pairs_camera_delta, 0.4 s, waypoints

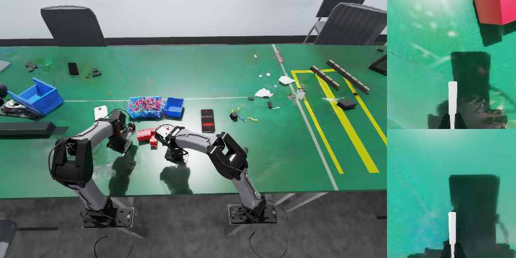R -77 159 1037, -3 53 85, 97 23 -10, 5. L -340 108 1051, 0 50 87, 93 33 -18, 6. Camera 989, 0 -52 -85

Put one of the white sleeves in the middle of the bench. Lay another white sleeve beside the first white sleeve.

R: position x=-3 y=-3 z=+1 rotation rx=+0.4 ry=+3.7 rz=+3.5 grip=-3 | L: position x=+1 y=-17 z=-8 rotation rx=+4.8 ry=-1.2 rz=-3.2 grip=-3
